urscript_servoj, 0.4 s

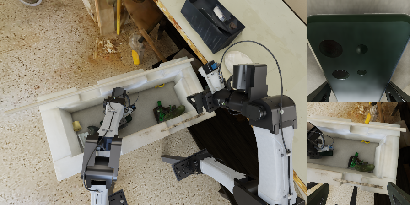R joints -10 75 96 -81 -11 -15, 281 -247 505, 51 11 -85, 15 -99 -3, 92. L joints -28 133 90 -54 -4 50, 351 59 145, -8 12 -99, -98 -22 5, 82. Camera 203 69 993, 20 -28 -94, -38 -91 19
servoj([-0.1669, 1.3103, 1.6765, -1.4152, -0.1888, -0.2565]) # right
rq_move(0) # right
servoj([-0.4854, 2.3224, 1.5726, -0.9458, -0.0659, 0.8689]) # left
rq_move(27) # left

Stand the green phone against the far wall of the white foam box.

servoj([-0.1033, 1.2308, 1.6138, -1.3628, -0.3449, -0.3560]) # right
servoj([-0.4580, 2.1546, 1.6293, -1.0180, 0.1339, 0.8944]) # left
rq_move(63) # left
